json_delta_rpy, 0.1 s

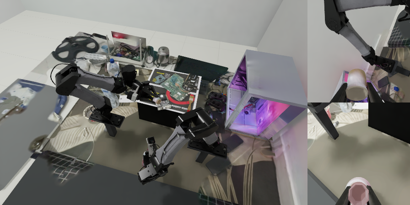R -127 -11 213, 58 51 -63, 59 -80 -11, 24. L 50 14 452, -42 -91 -1, -38 19 -90, 30. Camera -456 -140 1083, 60 19 -78, 30 -95 0

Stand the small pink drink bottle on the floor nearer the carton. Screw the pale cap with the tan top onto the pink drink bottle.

{"right": {"position": {"x": -0.4, "y": 0.3, "z": -3.7}, "rotation": {"roll": 0.1, "pitch": 0.2, "yaw": 0.0}, "grip": 0.19}, "left": {"grip": 0.25}}
